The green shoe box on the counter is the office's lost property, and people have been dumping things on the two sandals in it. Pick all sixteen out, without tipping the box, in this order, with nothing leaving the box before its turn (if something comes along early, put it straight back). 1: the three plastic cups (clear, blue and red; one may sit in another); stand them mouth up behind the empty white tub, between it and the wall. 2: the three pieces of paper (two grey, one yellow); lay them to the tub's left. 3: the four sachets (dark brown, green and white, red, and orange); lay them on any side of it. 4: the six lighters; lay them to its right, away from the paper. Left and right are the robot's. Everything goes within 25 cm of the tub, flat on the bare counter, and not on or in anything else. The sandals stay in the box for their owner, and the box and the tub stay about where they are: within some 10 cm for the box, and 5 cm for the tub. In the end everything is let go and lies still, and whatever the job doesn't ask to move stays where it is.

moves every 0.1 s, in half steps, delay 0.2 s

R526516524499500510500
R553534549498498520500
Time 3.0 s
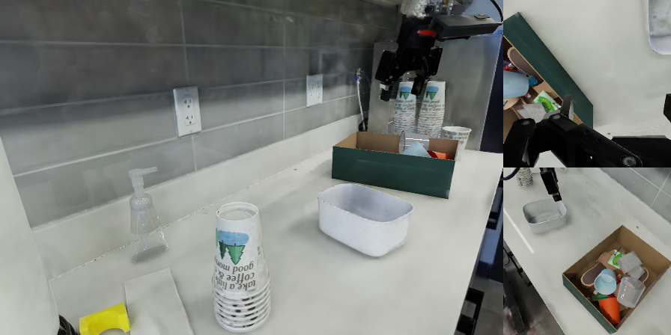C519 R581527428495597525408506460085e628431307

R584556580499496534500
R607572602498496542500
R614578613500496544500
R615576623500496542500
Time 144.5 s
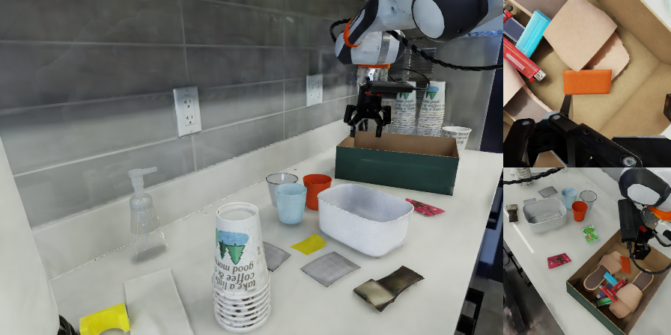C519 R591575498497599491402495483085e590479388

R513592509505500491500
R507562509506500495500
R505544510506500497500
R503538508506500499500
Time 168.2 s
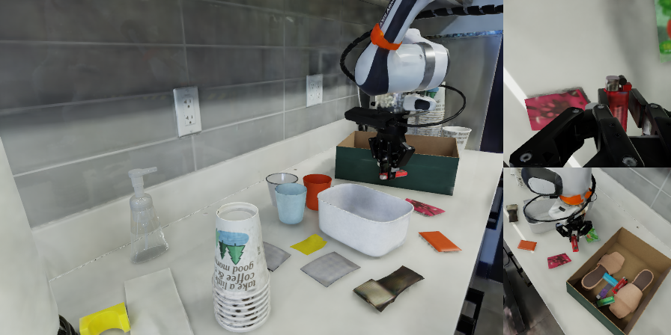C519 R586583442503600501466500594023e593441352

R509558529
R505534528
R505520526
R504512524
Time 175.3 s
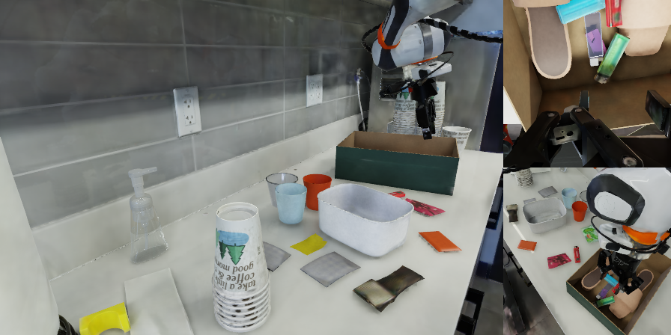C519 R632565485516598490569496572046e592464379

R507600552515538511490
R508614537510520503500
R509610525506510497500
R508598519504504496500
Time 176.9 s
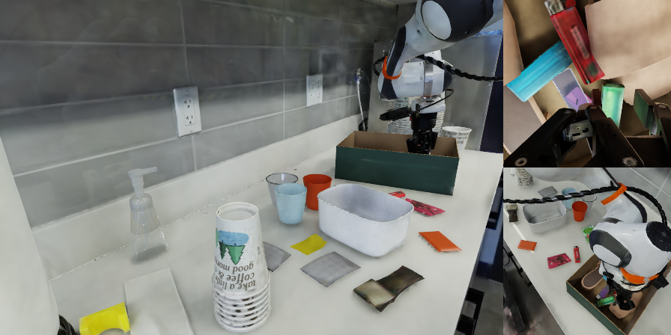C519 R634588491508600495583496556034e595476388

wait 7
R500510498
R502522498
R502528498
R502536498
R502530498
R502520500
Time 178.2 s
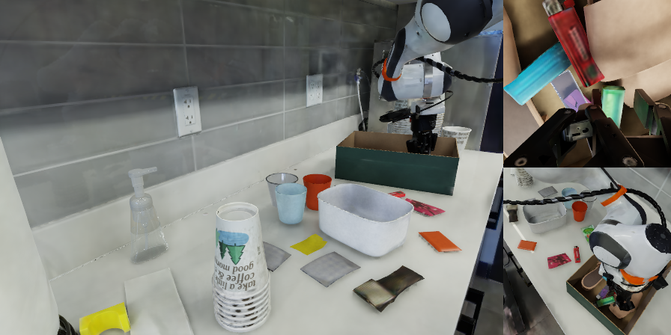C519 R634590491508600495583496555034e595477389

R500512500
R498506500
R498506502
R498506500
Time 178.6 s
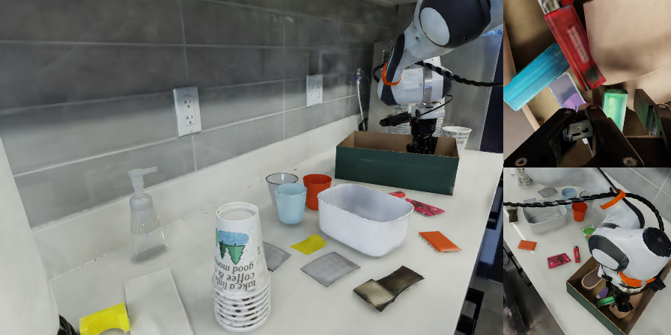C519 R634592491508600495583496555034e595478389

R500506500
R500504500
hold
hold
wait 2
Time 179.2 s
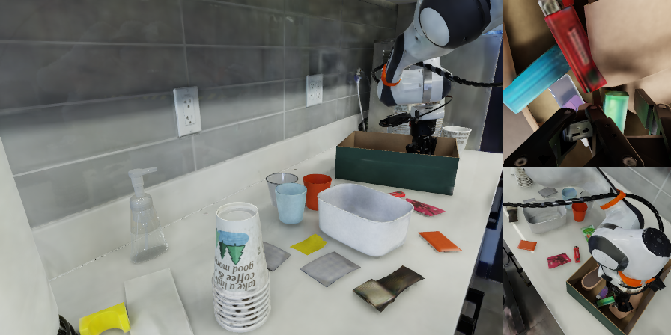C519 R634592491508600495583496555034e595478389

hold
R500500500500498502466
R500500500500500500466
R500500500500500500469
R500500498500500500477
R500500498500500500477
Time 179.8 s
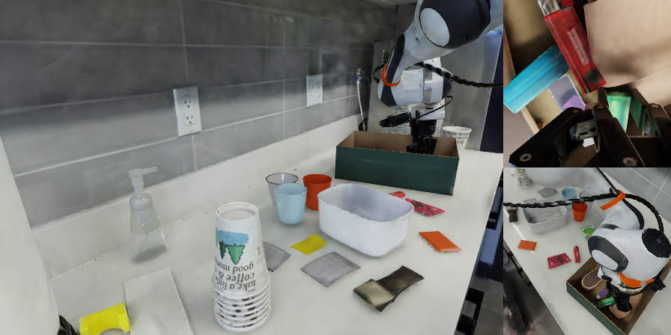C519 R634592491508600496583496556024e595478389

R500500498500500500477
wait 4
R498482500
R498464500
R498426500
R498390498
R497354494
R495336488
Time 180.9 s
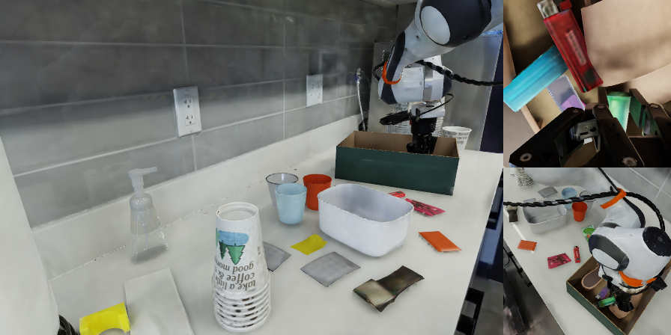C519 R634585493508600498583495556024e596475387

R494352484
R496378482
R500424480494504499490
R502460482494504497490
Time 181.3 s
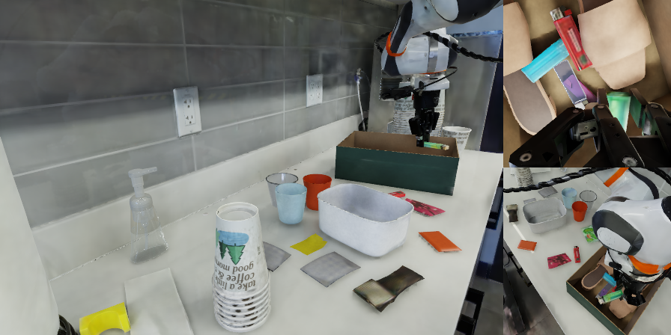C519 R633566494506600499582496557024e597468384

R504482483493504495490
R504490483493504495490
R504490483493504495490
R502490484493504495490
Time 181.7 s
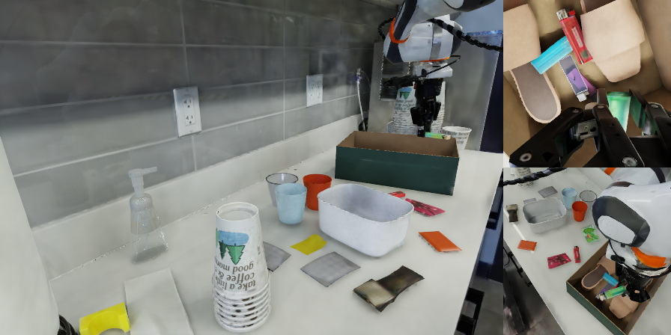C519 R633563493505600498582496557024e597465382

R503488488495504494490
R501488494
R500490496
R500494498
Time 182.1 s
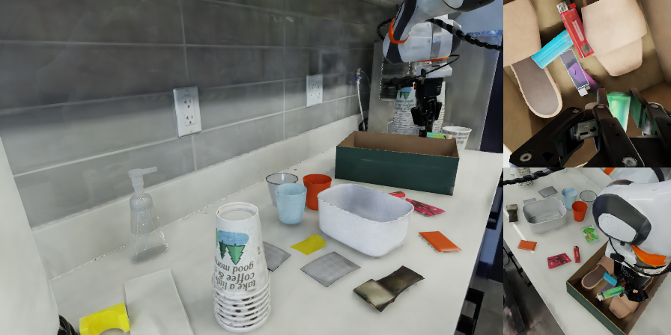C519 R634563491508600496583496556024e597465382

R500496500
hold
hold
hold
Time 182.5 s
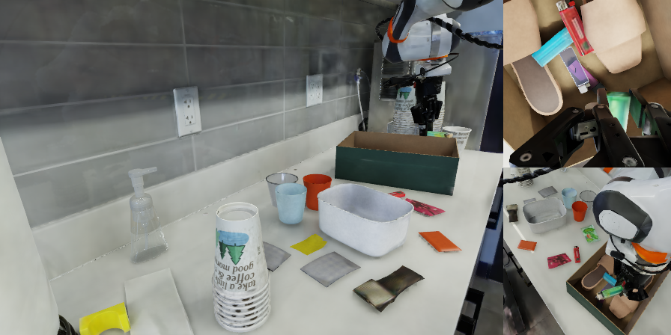C519 R634562491508600496583495556024e596465381

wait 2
R470502479500482502490
R440502458498462502490
R407504433498442504490
R386504419501430506490
R376504408503426506490
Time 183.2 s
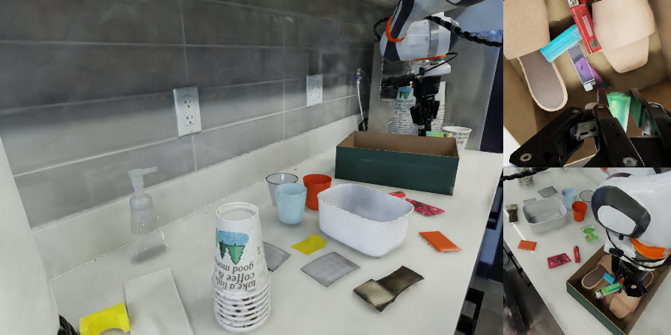C519 R628562488509599495575497566024e594462378

R378504401503424508490
R382504399503422508490
R384504399501422510490
R388508401501422510490
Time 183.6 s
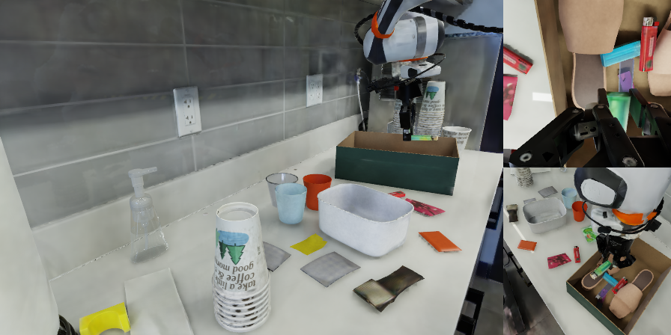C519 R609562476510599497547498588023e590452367

R390512404503422510490
R386524403503424508490
R382534401503426508490
R380548399503426508490
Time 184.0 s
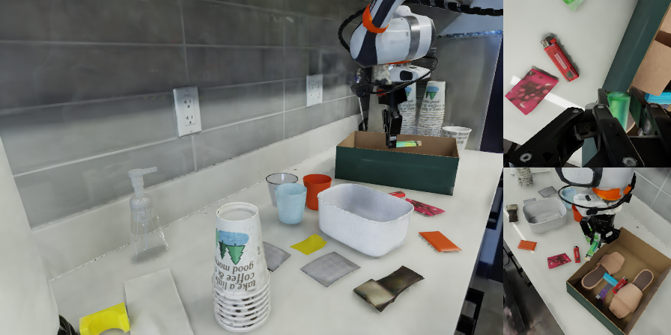C519 R589565460508600498506501600023e590444356

R380556401503426506490
R391564410503428506490
R402566419505428506490
R432582444505438506490
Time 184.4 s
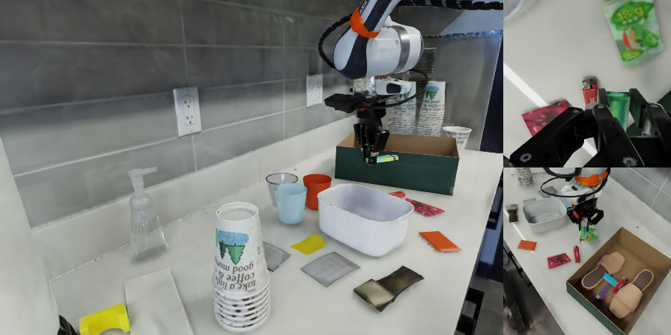C519 R571572446506600499474503596023e590441350

R460596466505448506490
R487596489502466504490
R505596508502482502490
R512580519504492502490
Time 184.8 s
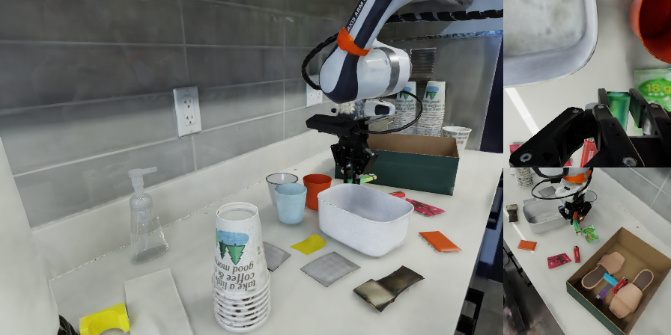C519 R560585436503600500447502585023e586443351

R512566523504496502490e478536542
R508544523
R506528523
R504516524
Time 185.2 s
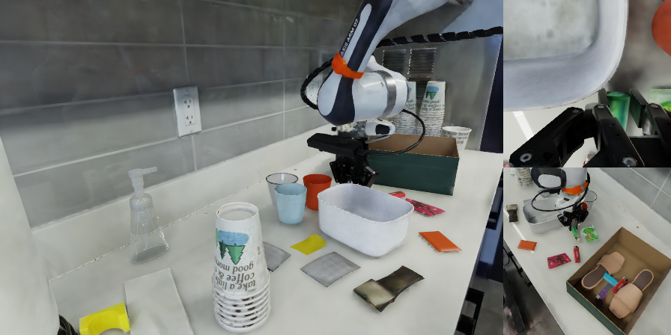C519 R561593435504600500445502583023e583446354

R502512524
R504514522
R504514520
R506514518
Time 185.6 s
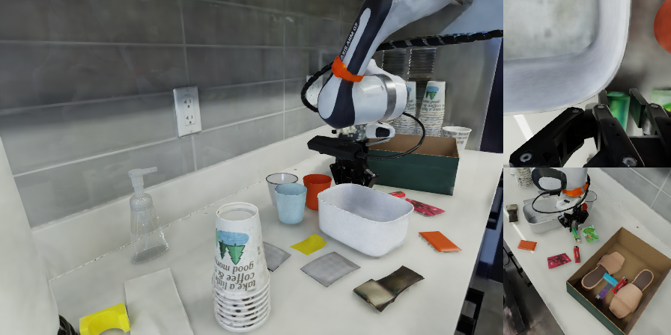C519 R561593436503600501444501583023e583447355

R503512512
R501508508
R498504502
hold
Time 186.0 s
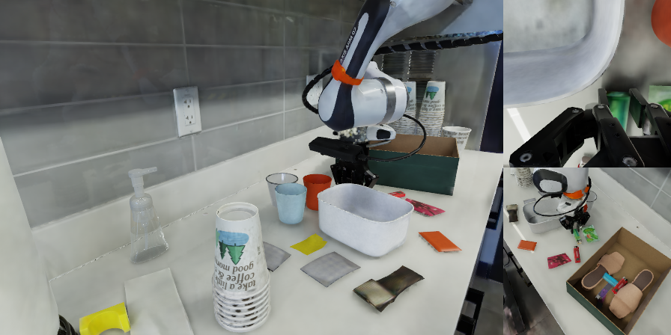C519 R562595438503600502444500583023e583448356

hold
R500496498
R500496498
R500496498
R500496498
R500496498
R500496498
R500496498
R500496498500500500514
R500496498500500500507
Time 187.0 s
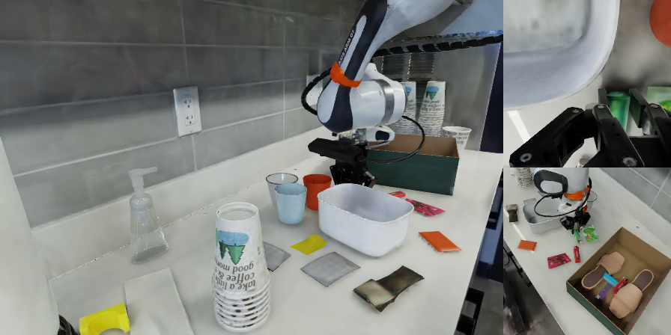C519 R561595438503600502444500583023e582449357

R500496498500500500507
R500496498
hold
hold
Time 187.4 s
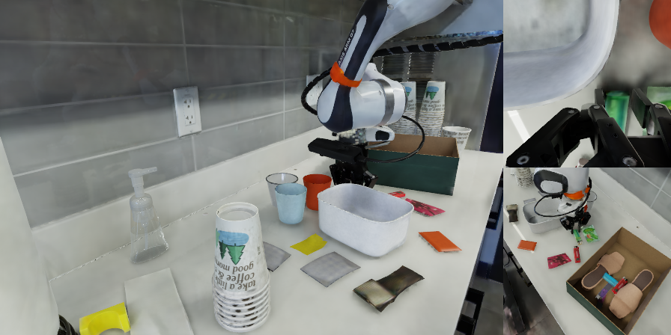C519 R561595439503600502444500583030e582449357

hold
R502500496
R504500496
R504500496
R502470496
R502440496
R504388496
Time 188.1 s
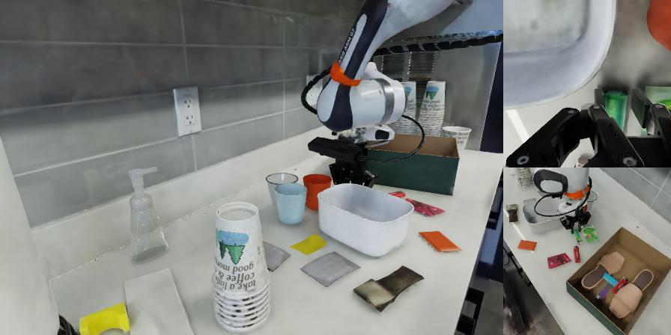C519 R561594439503600502444499583030e583447355

R508348495
R533340509500514500500
R558346520500528500500
R597384547502548500500
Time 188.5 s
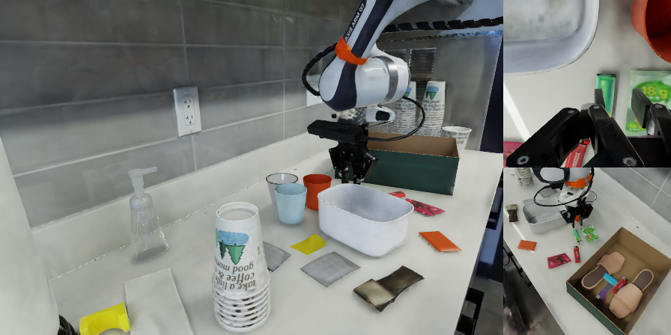C519 R562574441503600503446499584030e591441349

R625418566502562498500
R643450586501570494500
R652468598501572492500
R647482604503572492500
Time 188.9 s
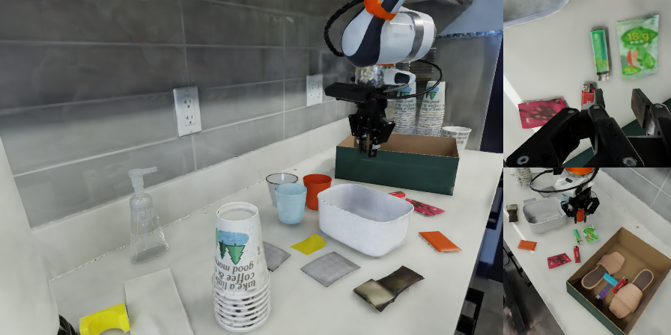C519 R578561448501600503468497595030e599436346

R641494607503572492500
R635508609503574492508
R634516611501576490508
R630524612501576490510
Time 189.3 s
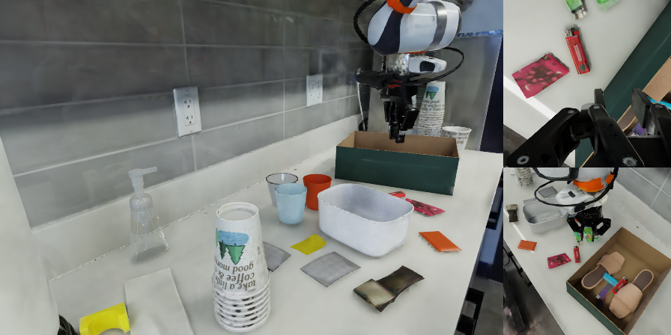C519 R601557460503600504504496600032e601439351

R628528612501572490500
R606528598499560492507
R587526584499548492500
R550522561499532494500
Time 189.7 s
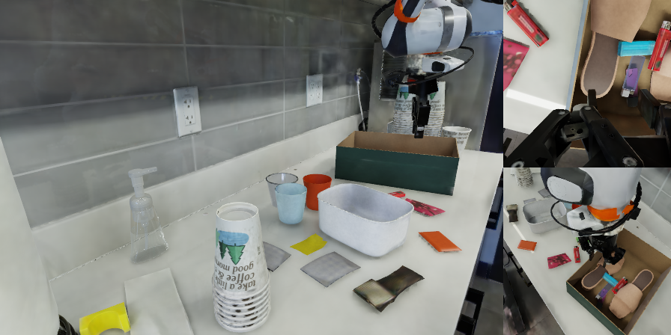C519 R622559474507600504541494591044e598445362

R522516542497518494500
R503514528498510496500
R496510520498506496500
R498510518
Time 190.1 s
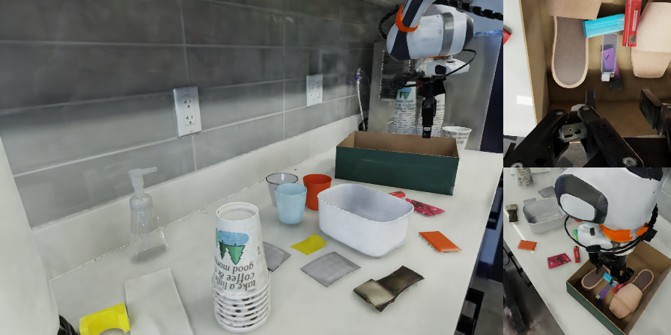C519 R627560478508600503549493587045e597450367

R500510516
R501510514
R503508510
R505504506
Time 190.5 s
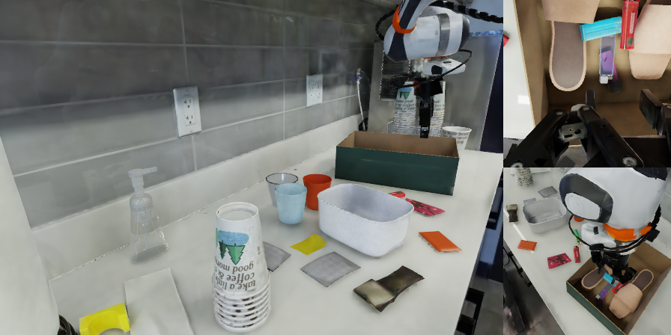C519 R626560480509600502550493586045e596451369

hold
hold
R498496498
R498498496
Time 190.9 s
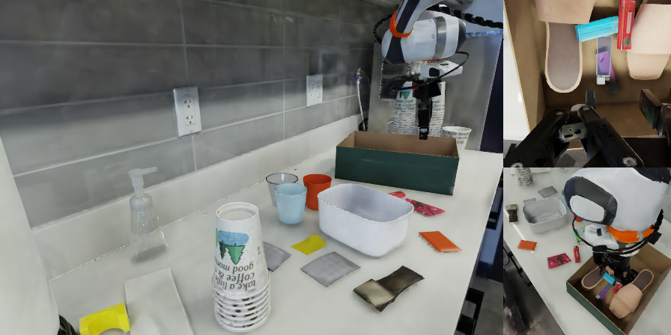C519 R627561481510599502551493586045e595453370

R496498496
R498498496
R498498496
R498498496
R498498496
R498498496
R494536503500500502494
R489576509500500502494
R491616513500498500492
R502644520
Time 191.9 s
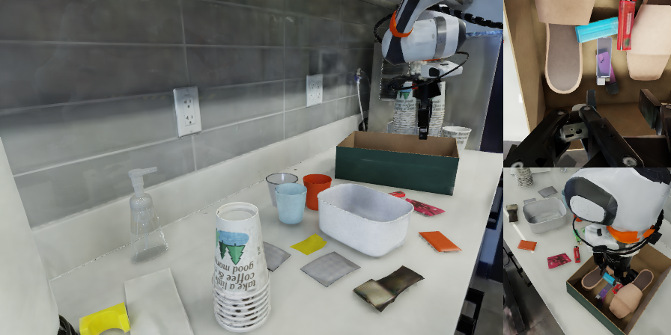C519 R625563481508600501552495585039e595454372

R512636519504496496500
R518616518504496496500
R518572516504496496500
R514534519504496498500
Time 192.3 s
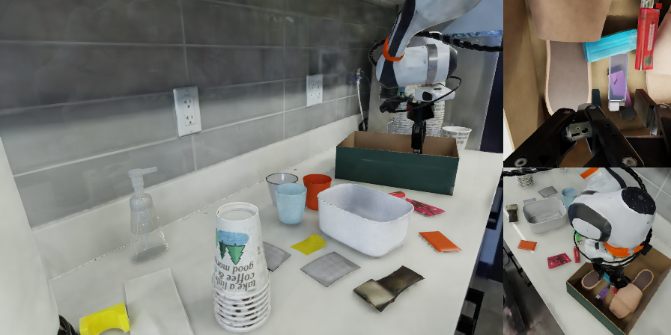C519 R624582481508600500553496585035e594460377

R508512519504494498500
R506504520506494497500
R506504518504494498500
R505506514504494498500
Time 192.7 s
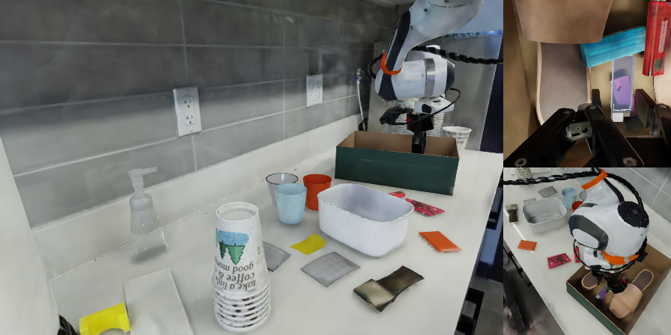C519 R625585481509600501552495585035e593463379

R505508512
R505508510
R505508506
R502506504
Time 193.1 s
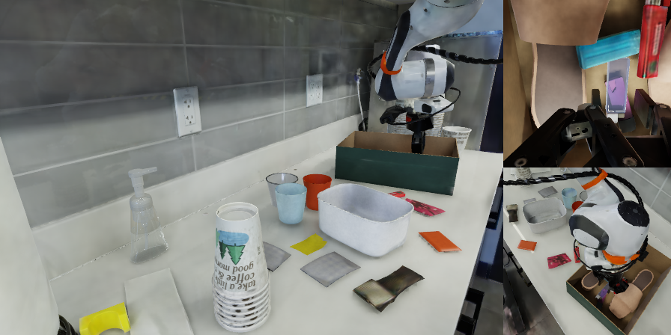C519 R626586482510600502551493586035e593464380

hold
hold
hold
hold
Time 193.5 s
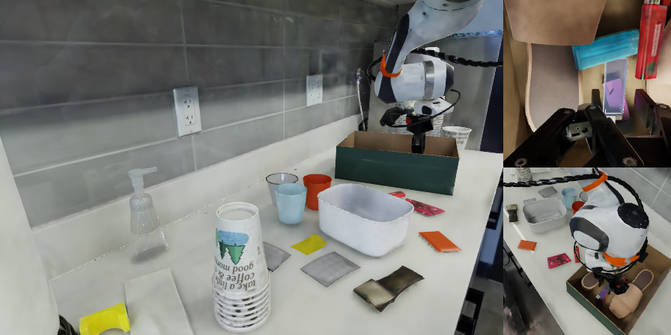C519 R626587483510599502550493586035e593464380

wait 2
R500508498
R502518498
R504526500
R504532500
R504530502
R504528502
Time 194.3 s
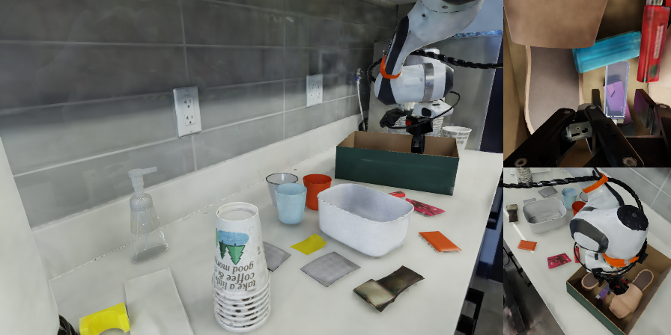C519 R626590483509600502551493586035e593466381

R502518504
R502510504
R500504504
hold
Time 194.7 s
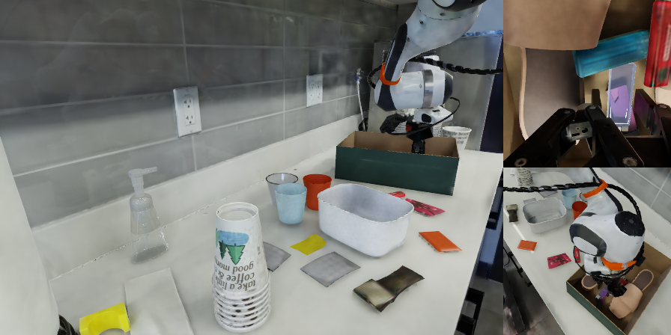C519 R627592483510600502551493586035e593467382

hold
hold
hold
hold
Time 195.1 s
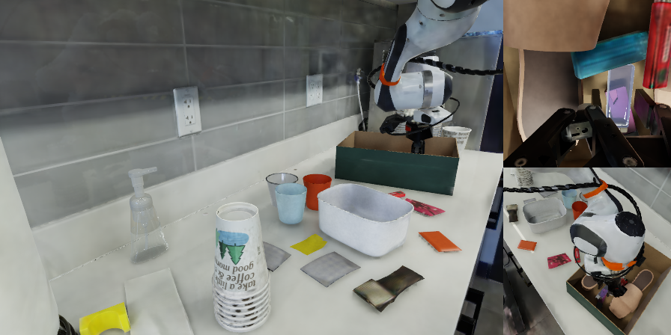C519 R626592483510600502550493586035e593467382

R500502500500500500465
R500500500500500500465
R500500500500500500468
R500500500500500500477
R500500498500502500479
